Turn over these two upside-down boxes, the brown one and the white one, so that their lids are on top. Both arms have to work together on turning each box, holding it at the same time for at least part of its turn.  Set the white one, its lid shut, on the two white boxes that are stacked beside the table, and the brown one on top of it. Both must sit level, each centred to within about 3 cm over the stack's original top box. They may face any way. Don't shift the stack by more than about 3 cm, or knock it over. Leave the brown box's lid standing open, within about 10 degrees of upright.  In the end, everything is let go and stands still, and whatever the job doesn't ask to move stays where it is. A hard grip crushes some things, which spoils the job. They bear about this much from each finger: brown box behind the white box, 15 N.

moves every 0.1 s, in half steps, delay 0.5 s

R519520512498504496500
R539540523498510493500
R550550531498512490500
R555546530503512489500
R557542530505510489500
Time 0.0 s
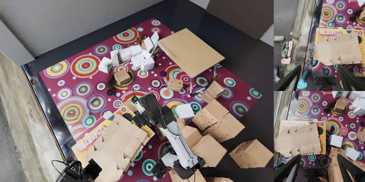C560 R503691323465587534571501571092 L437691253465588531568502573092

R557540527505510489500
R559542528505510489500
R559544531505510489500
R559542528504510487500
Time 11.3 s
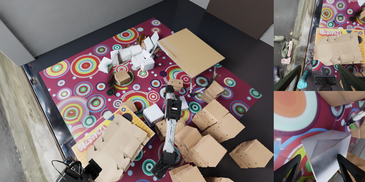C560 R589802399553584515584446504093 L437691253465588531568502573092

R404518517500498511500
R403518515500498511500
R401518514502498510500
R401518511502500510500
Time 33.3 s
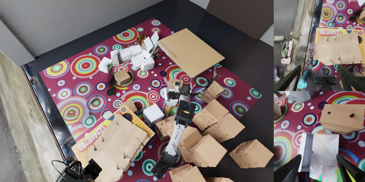C560 R581780408483578560599514510090 L437691253465588531568502573092

R514570485487516485500
R511566486487512490500
R509564479486508495500
R511564477486508498500
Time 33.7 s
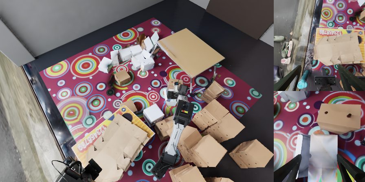C560 R581782409492579561600507504090 L437691253465588531568502573092

R509562479486506498500
R508560477487506499500
R507550481490504499500
R505524491496502499500
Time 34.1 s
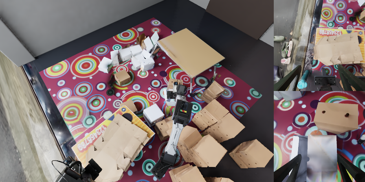C560 R582783410499580561600502500090 L437691253465588531568502573092

R506506497
hold
hold
hold
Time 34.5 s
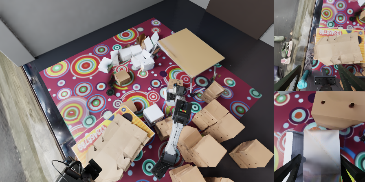C560 R582789408500582557600501498090 L437691253465588531568502573092

hold
R501502499500500500495
R501502499499500499495
R501500499499500499495
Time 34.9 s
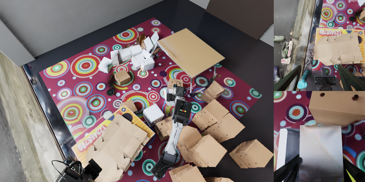C560 R583791407501583556600501497090 L437691253465588531568502573092

R501500499500500500495
R501500499500500500495
R501500499499500501495
R500500500500500500495
R500500500500500500495
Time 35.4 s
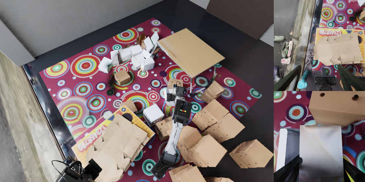C560 R583791407501583556600501497086 L437691253465588531568502573092

R500500500500500500495
R500500500500500500495
R500500500500500500495
R500500500500500500495
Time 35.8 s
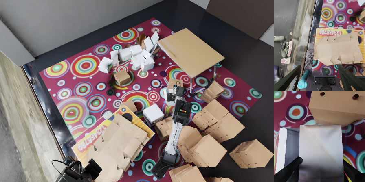C560 R583791407501583556600501497079 L437691253465588531568502573092

R500500500500500500495
R500500500500500500495
R500500500500500500495
R500500500500500500495
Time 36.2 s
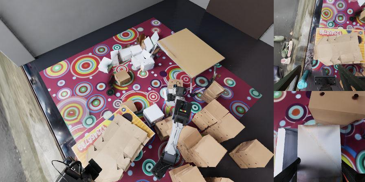C560 R583791407501583556600501497072 L437691253465588531568502573092

R500500500500500500495
R500500500500500500508
hold
hold
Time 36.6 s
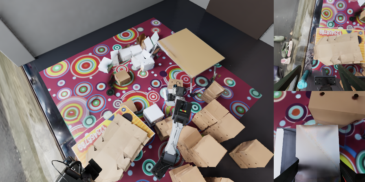C560 R583791407501583556600500497066 L437691253465588531568502573092

hold
hold
hold
hold
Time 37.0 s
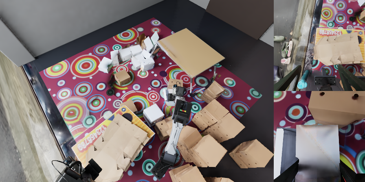C560 R583791407501583556600500497066 L437691253465588531568502573092

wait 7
R500470500 L503506506504502501460
R500440500 L507514510509506503460
R499428501 L510516510509506503476
R502398510 L516516512510508501495
R506372520511500497500 L515516517511510503500
R511364529515500495500 L513516515510510501500
R514346538520500494500 L515516517511510500500
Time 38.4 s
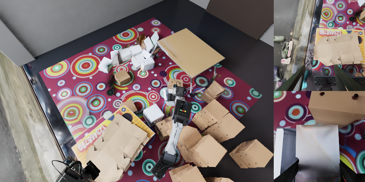C560 R583791407501583555600501497066 L437691253464588532569502573063

R512340539520500494500 L515516519513510501500
R511360538520500494500 L513514515510510501500
R512370542522500494500 L513510512508508500500
R511364535520492494500 L513512515510510501500
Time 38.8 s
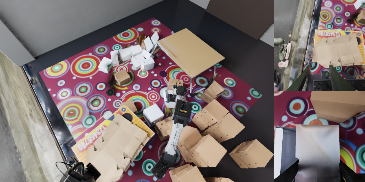C560 R581788402499587548600503497066 L438694254463585536570500571049

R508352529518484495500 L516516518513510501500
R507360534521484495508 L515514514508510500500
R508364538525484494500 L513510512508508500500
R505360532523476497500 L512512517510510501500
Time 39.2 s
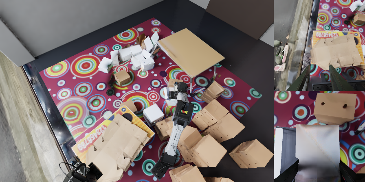C560 R582777403499587549600503497066 L439696256463583541572498569049

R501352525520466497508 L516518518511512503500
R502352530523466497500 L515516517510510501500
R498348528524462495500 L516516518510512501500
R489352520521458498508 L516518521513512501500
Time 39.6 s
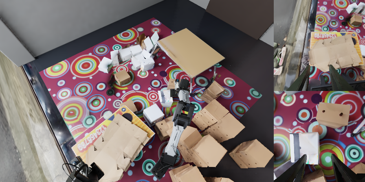C560 R582768404497588548600503501063 L440698257463581546574496567049

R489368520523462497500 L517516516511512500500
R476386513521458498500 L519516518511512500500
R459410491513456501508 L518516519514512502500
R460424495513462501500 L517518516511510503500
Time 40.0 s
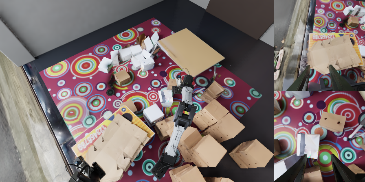C560 R582756404490588547599504513062 L441700259463578550576494565049

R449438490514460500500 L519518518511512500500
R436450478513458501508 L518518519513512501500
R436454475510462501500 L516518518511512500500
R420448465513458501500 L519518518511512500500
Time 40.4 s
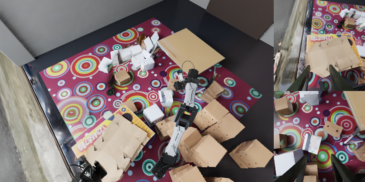C560 R581739404482586548595503530060 L442703261463574556578492562049

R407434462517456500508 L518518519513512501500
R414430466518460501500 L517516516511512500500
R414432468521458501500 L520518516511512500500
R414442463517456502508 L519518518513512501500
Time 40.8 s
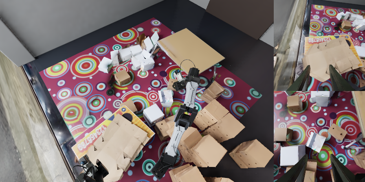C560 R576736401473586544589505545058 L443706263464570561580491559049

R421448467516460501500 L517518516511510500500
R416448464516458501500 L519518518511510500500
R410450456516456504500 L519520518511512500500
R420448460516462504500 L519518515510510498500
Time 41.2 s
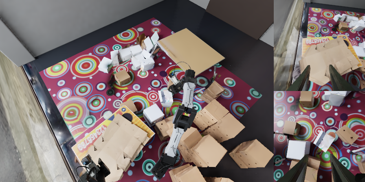C560 R566735394465586538580506560056 L445708265465567566583489555049

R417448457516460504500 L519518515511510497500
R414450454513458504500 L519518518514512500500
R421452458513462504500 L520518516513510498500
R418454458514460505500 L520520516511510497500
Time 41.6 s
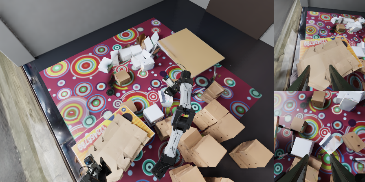C560 R556735389458585531567506574055 L446711267466562571585489551049

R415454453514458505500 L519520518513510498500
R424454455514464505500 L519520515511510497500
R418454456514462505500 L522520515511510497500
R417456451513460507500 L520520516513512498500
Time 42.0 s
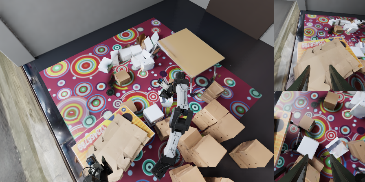C560 R545734382453585524553506585055 L447713269467557575587488547049

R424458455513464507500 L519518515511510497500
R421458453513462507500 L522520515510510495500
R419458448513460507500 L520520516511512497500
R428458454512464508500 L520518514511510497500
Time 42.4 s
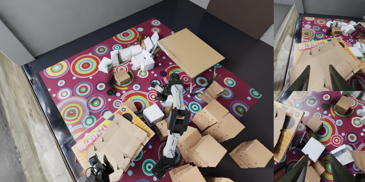C560 R535734376449585515537506593055 L449716271469553579589487544049

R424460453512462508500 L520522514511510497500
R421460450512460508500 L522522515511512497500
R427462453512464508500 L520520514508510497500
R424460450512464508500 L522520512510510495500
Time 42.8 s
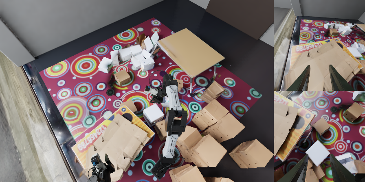C560 R525734370447584506520506598055 L450718273471548583591486539049

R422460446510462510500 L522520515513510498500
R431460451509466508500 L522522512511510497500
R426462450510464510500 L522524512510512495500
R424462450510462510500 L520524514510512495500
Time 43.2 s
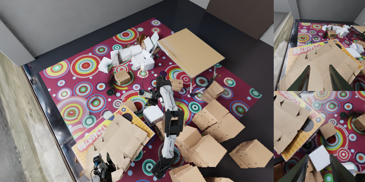C560 R514734363446584496502506600055 L452721275473542587592486535049

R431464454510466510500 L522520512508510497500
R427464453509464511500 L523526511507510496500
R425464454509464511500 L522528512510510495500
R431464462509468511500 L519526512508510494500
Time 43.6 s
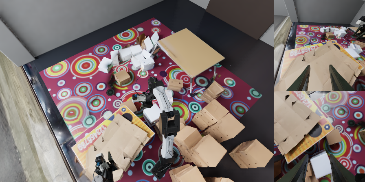C560 R504734356447584486484506599055 L453723277475537590594486531049

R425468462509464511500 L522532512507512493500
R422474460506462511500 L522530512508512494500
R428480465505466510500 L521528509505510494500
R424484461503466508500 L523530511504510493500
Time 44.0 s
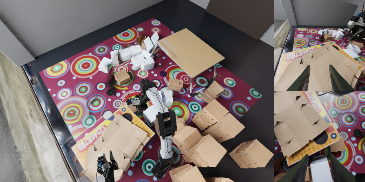C560 R494733349450584477467506594055 L455724279478530593596488527049

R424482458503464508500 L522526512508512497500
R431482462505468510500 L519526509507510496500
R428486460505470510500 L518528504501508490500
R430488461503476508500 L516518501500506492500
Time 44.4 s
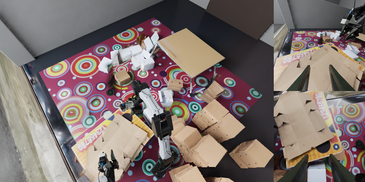C560 R484732342454583470451505587055 L456727281481524595597488523049

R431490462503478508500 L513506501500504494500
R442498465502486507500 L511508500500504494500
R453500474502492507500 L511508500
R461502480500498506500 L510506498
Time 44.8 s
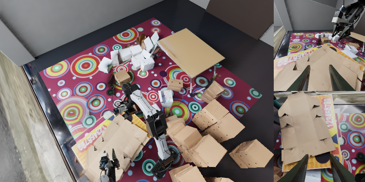C560 R474732336460583462436504577055 L457730283484520597597488519049

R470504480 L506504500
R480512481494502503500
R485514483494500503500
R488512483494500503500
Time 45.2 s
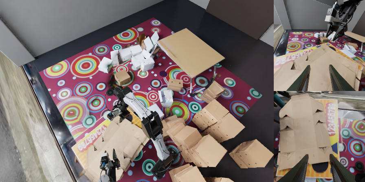C560 R465733331463583459429503570055 L458731283485521597597486518049

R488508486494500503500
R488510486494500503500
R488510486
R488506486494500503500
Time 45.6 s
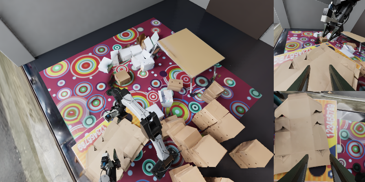C560 R462735330462584460428501569055 L459732283487521597597484517049

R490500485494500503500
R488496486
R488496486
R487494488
